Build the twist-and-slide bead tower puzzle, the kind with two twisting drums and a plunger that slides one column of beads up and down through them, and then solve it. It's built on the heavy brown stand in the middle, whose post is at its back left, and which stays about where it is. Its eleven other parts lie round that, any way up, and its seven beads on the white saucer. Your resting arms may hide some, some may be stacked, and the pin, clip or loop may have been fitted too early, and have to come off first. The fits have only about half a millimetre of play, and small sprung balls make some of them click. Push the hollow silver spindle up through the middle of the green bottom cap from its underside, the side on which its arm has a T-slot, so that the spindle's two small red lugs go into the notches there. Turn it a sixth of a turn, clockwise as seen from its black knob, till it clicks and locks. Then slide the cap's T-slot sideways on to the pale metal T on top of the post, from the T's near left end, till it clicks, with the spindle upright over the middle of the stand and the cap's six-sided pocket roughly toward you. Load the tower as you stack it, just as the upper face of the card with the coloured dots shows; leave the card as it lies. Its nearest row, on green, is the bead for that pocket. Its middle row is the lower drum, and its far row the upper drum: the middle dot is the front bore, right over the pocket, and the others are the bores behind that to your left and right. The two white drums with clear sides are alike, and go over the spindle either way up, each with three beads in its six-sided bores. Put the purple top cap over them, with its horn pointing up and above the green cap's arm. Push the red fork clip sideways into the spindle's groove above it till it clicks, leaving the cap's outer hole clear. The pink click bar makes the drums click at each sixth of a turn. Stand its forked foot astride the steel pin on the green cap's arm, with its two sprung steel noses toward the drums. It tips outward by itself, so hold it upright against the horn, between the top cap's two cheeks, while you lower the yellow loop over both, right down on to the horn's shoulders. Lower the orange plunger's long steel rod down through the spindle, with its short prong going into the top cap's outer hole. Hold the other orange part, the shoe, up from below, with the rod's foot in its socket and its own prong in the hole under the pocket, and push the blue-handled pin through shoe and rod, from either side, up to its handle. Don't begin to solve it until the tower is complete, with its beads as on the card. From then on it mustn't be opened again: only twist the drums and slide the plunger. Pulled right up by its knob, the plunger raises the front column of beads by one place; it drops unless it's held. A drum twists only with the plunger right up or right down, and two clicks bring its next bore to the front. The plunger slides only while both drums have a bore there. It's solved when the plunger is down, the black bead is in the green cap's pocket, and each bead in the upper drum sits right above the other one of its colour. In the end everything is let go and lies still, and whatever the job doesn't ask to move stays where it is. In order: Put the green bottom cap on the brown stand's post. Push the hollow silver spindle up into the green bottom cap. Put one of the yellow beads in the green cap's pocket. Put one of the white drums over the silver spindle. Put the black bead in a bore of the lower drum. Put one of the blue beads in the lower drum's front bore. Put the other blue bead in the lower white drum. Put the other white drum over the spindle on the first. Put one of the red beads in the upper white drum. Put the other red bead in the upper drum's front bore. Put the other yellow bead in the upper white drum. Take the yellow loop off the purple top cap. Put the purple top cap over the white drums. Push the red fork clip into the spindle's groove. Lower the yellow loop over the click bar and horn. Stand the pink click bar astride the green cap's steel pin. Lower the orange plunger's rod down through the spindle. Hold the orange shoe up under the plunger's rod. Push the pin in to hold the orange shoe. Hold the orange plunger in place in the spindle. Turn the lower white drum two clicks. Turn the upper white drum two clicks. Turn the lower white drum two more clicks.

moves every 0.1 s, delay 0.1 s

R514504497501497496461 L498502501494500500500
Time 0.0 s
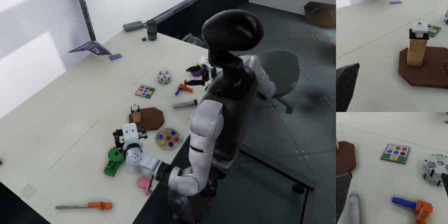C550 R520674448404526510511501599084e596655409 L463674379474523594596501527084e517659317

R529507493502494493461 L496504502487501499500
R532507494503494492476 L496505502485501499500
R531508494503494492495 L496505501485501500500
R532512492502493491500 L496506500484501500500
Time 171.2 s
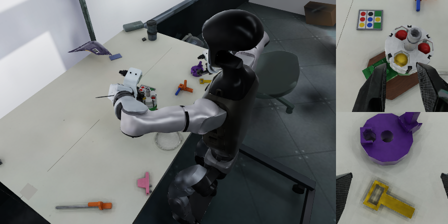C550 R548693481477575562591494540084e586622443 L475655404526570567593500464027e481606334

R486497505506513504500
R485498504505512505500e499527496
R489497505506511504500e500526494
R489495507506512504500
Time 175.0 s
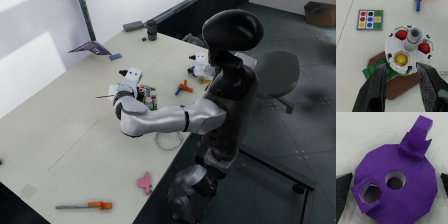C550 R541703494502564577600500498078e574650438 L475655404526570567593500464027e481606334

R501501499500500499484
R501501499500500499488
R501501499500500499488
R500501500500500500488
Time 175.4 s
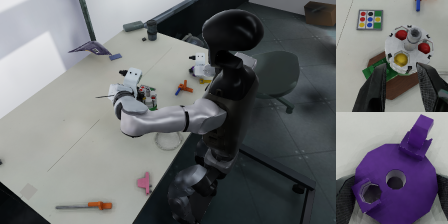C550 R541703494501564577600500498068e574650438 L475655404526570567593500464027e481606334

hold
hold
hold
hold
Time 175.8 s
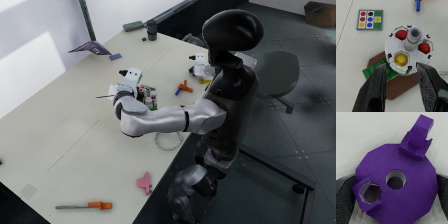C550 R541703495501564577600500498068e574649438 L475655404526570567593500464027e481606334

R498486499499499500490 L503502498506499497540
R497471498 L505504496512498494540
R495472498 L506503496511498495529
R480475498501495505490 L505499499512499496509
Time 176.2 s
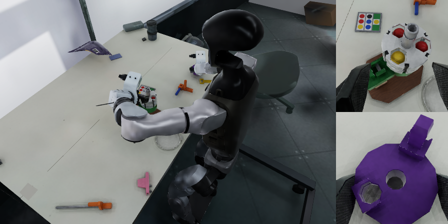C550 R541699494502564576600498499068e576647439 L476657402527564572594498466064e481608331

R470479497501490506490 L505499498512498496500
R462475497501487506490e497498502 L504501495513497495500
R473480499501491505490e498501500 L503498498509499497500
R473479499502490505490 L503498498510499497500
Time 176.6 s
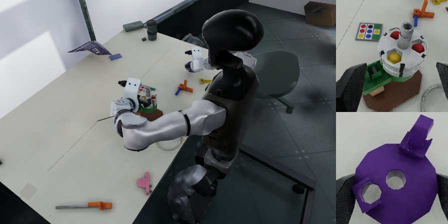C550 R533694492491565575599502510068e576645440 L477657401528553580595498468068e481612327

R469475498503488506490 L504499495512498496500
R464474495502486507490 L504500493514497496500
R462471493502486508490 L503497493515496497500
R463472491501485507490 L503497493515496497500
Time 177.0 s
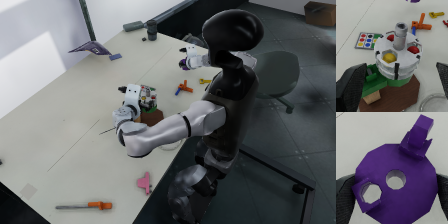C550 R523688490477564573597507524068e575644441 L478658399528540587595498470068e482615325

R465474490501486507490 L502498493514496498500
R466474489502485507490e494500502 L501498492514496498500
R465473486502484507490e494500501 L502498491515495498500
R468471489503486507490 L503497492514496498500
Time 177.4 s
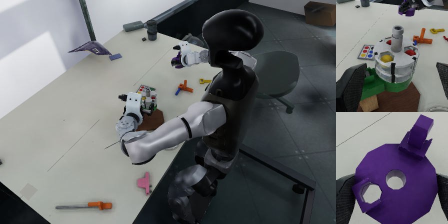C550 R511682485461563567590512541068e573643442 L479657397524524594597499475068e483620322

R469470488503486507490 L503496491514495499500
R468470486502484507490 L503497490515494499500
R472472486502486507490 L504499490513494499500
R472474482501485506490 L504498490514494500500
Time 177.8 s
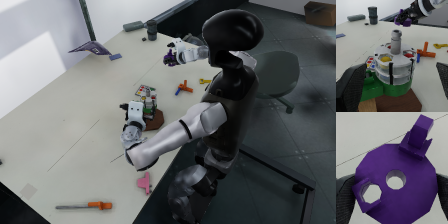C550 R502675481448560561582516555068e571642443 L479657394519509598598500481068e484625321

R471473479502484506490 L505498489514493500500
R474474482502485506490e492499502 L505499489512494499500
R476475480502485506490e492500501 L506498489512493499500
R475471478502484507490 L508498488513492499500
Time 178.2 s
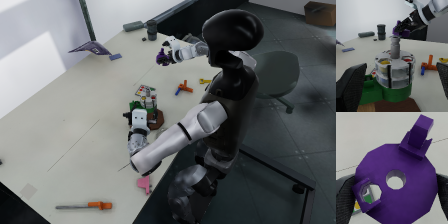C550 R493670474435557550570519569068e568640444 L481657391511493599599502489068e486631321

R478472482503486506490 L509500489511493499500e512520493
R479473478502485506490 L509499488512493499500e515522492
R479473475503483506490 L510499488513491499500
R482476479502486506490 L509498491511493499500
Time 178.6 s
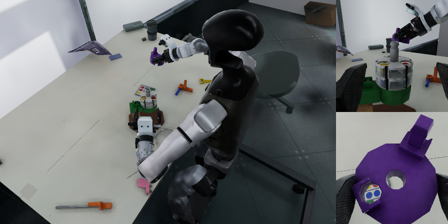C550 R486664467425554539556520580068e565640445 L483657388501479598600501499068e489639319

R483476476503485505490 L507498494505497500500
R482474472503482505490 L504500496
R485477477503485505490 L505503497e508503492
R487479476503485504490e491498501 L504504497e510504491
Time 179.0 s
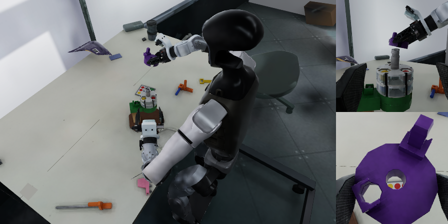C550 R479657457416550522536520591068e562637446 L484655386495469595600502506068e492643319

R487477471503483504490e489497501 L504503498
R488477477503486505490 L503500500
R491477476503485505490 L503501499
R490478469503482505490 L502502499
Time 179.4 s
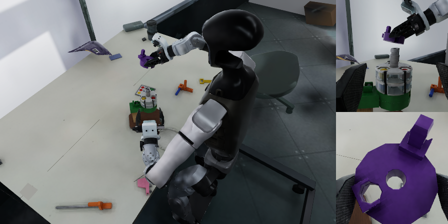C550 R476654449413549508519518596068e559636447 L485656386495469595600501506068e494644317

R490478461504478504490 L501502499
R493480461505478503490
R496484461505477502490 Le507504495
R498485461505477502490 Le508505495
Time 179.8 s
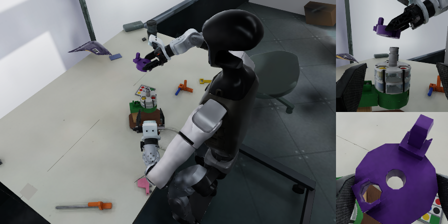C550 R473649437413548488494514599068e556634447 L485656386495470595600501505068e495644317

R500488462506478501490
R502491462507478500490 L500498501
R504494464507478499490
R506496466507478499490
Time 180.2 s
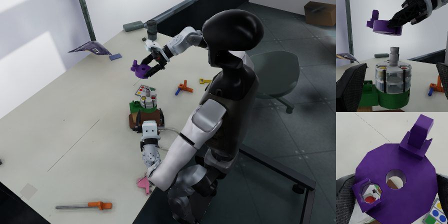C550 R474648424420551469468508595068e552631447 L485656386495470595600501506068e496645316

R504496478505486500490
R504497481504488500490
R504498481504488499490
R504497480505487500490
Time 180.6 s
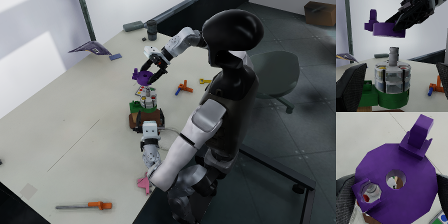C550 R476650416429557459452504588068e549629447 L485656386495470595600501506068e497645315

R503496486503491500490 Le505503497
R501497490502493501490 Le506504497
R500497491502494501490
R499497492502495502490 L499498501
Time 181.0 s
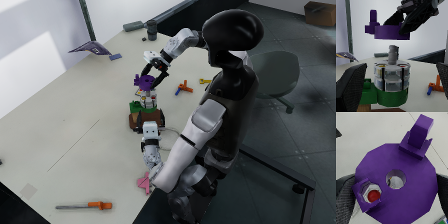C550 R478652412436561454443502582068e547628447 L485656385494470595600500506068e498646315

R499496492502495502490
R500496492501495502490
R499496491501495502490
R498495493501496503490
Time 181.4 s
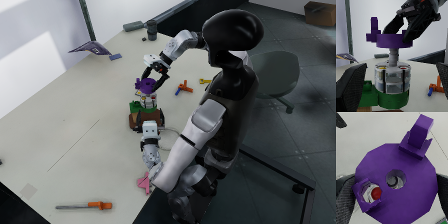C550 R479654410439564453440502580068e546628446 L485656386495470595600500506068e498646315

R498493494500497503490
R499493496500498503490
R499493496
R499493497
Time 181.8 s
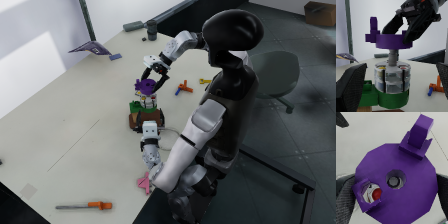C550 R479654409440564452438500578068e546628446 L485656386495470595600500506068e498646314

R498493498
R498493498
R498494499
R498495499
R498496499
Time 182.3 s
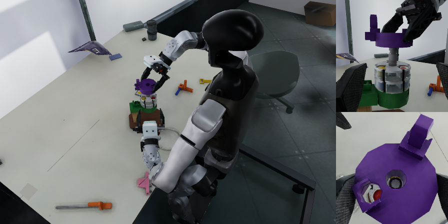C550 R479654409439563452437500578068e546628446 L485656386495470595600500506068e498646314

R499498500
hold
hold
hold
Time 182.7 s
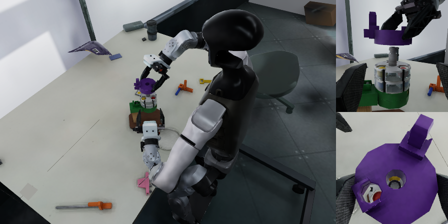C550 R478653409439562451437499578068e546627446 L485656386495470595600500506068e498646314

R502502500
R503503500
R503502500
R502502500
hold
R501502500
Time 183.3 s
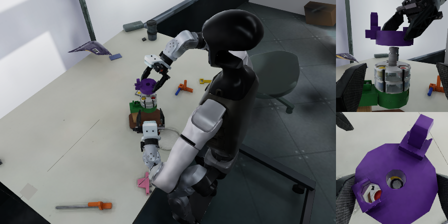C550 R479653408439562451437499577068e546628446 L485656386495470595600500506068e498646314

R501503500
R501504500
R500504500
R500504500
R500505501
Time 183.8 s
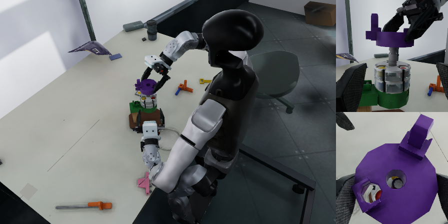C550 R479654408439562450437500577068e546628446 L485656386495470595600500506068e498646314

R500505501
R500505500
R500505500
R500507500
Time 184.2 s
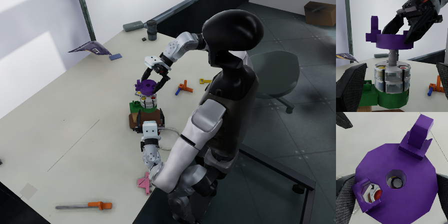C550 R479654408439562451437499578068e547628446 L485656386495470595600500506068e498646314

R500510500
R500510500
R501512500
R500511500
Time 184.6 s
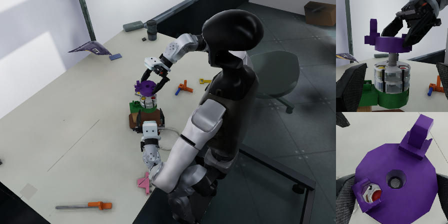C550 R479656409438562451437499578068e547629446 L485656386495470595600500506068e498646314

R499509500
R499510500
R500510500
R500509499
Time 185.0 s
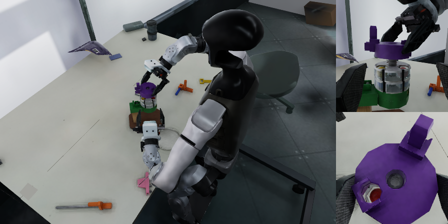C550 R478659409439562451437499578068e547631446 L485656386495470595600500506068e498646314

R500508499
R500509499
R500508500
R500507499
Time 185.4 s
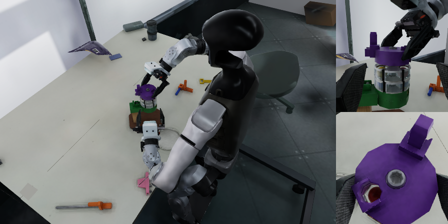C550 R478661409439562451437499578068e547632446 L485656386495470595600500506068e498646314

R500507499
R500506499
R500504499
R501502499
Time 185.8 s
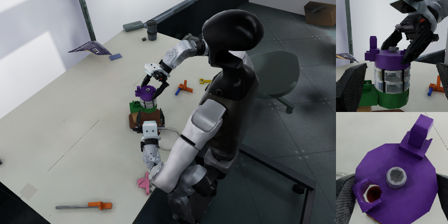C550 R478663409439562452437499578068e547633445 L485656386495470595600500506068e498646314

R501502499
R501502499
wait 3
R500501500500499500516
R500501500500499500516
R500501500500500500511
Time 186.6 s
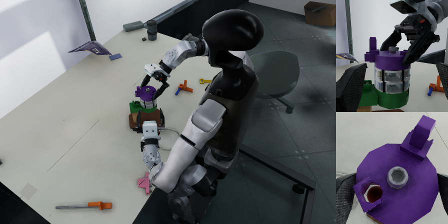C550 R478663408439562451437499578072e547633445 L485656386495470595600500506068e498646314

hold
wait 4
R503497503
R506494505
R512487510
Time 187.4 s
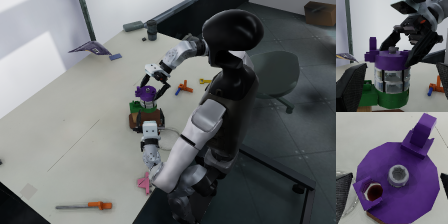C550 R479663409439562451437498577083e548632446 L485656386495470595600500506068e498646314

R516483512
R516483511
R513486507
R520493513504497496460
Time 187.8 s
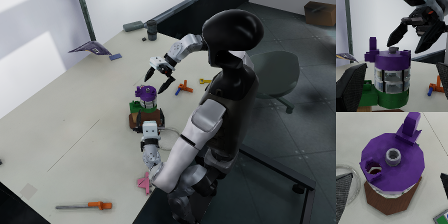C550 R484658414438563452437498578083e554628448 L485656386495470595600500506068e498646314

R528499520510495493460
R533507523514493492463
R533513522515492492483
R528513518512493493494
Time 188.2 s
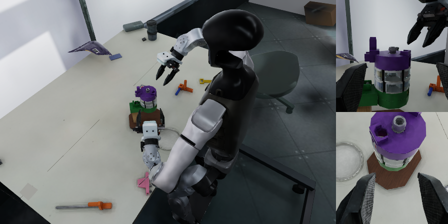C550 R493658420446572456432494573036e560623449 L485656386495470595600500506068e498646314

R529514518511493493500
R531516519511493493500
R532518520512493493500
R532519519512492494500
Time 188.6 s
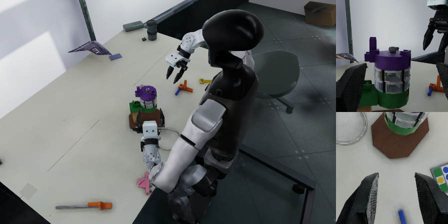C550 R504662427456582463426490566033e567619449 L485656386495470595600500506068e498646314

R533520519511492494500
R534520519511491494500
R523514513507493495500
R523514512507493495500
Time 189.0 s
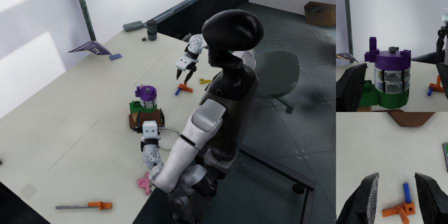C550 R515669433466589471419488558033e574615447 L485656386495470595600500506068e498646314

R528518514508493494500
R535522518510493493500
R524516512507494495500
R525516512507493495500
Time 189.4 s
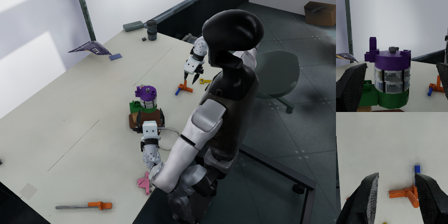C550 R525674438474594477414488549033e578613445 L485656386495470595600500506068e498646314

R529519513508493494500
R536523516510492493500
R525516512507494495500
R526517511507493494500
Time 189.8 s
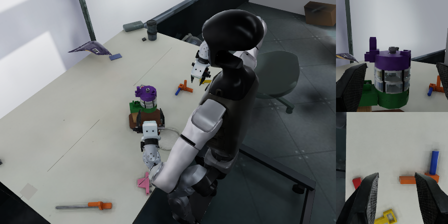C550 R532679441480597483409489541033e581611444 L485656386495470595600500506068e498646314

R528519511507493493500
R532520511508493492500
R526515510507495493500
R523513507506495493500
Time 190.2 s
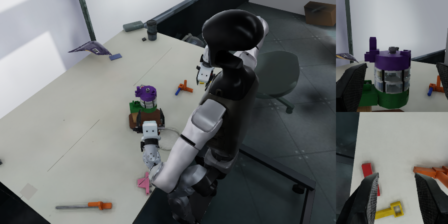C550 R540685444487599489405491531033e582610443 L485656386495470595600500506068e498646314

R521512505505496493500
R520511503504496494500
R517509502503497495500
R516508502503498495500
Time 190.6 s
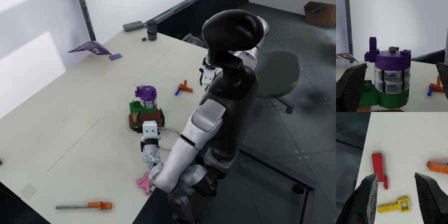C550 R546688446493600496403494524033e582611443 L485656386495470595600500506068e498646314

R515508502502498495500
R515508502502498495500
R515508502502498495500
R515507502502499495500
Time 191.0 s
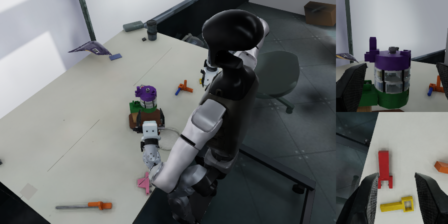C550 R548690446496600498402496520033e582611443 L485656386495470595600500506068e498646314

R512505501501500496500
R510504500500501497500
R509503500500501497500
R509503500500501497500
